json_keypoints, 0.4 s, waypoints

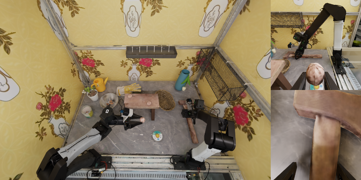R 362 -384 20, 49 2 -87, 5 -100 0, 65. L 181 15 278, 1 -100 -1, -100 -1 0, 29. Camera -95 25 890, 63 3 -77, 1 -100 -2
{"right": {"points": [302.8, -386.3, 125.0, 359.5, -341.3, 20.3, 363.8, -426.2, 20.6]}, "left": {"points": [180.0, 135.0, 278.9, 156.4, 14.8, 277.8, 205.1, 15.2, 277.7]}}

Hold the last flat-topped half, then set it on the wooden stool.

{"right": {"points": [280.2, -354.6, 186.9, 352.5, -276.4, 117.1, 350.4, -353.4, 80.6]}, "left": {"points": [180.0, 135.0, 279.2, 161.3, 14.9, 278.3, 200.3, 15.1, 278.3]}}
